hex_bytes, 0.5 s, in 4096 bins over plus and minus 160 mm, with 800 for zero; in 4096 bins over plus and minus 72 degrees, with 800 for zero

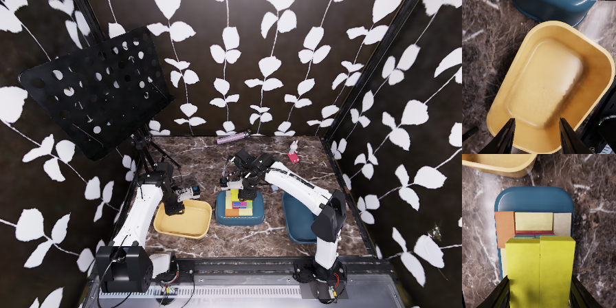R 59 738 370, -24 97 3, 0 -3 100, 58. L -203 764 319, 19 98 8, 34 1 -94, 50. Camera 899, 1 78 62, 100 -2 0

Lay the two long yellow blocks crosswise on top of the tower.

8317B18768147E88047CE800800800800800800788
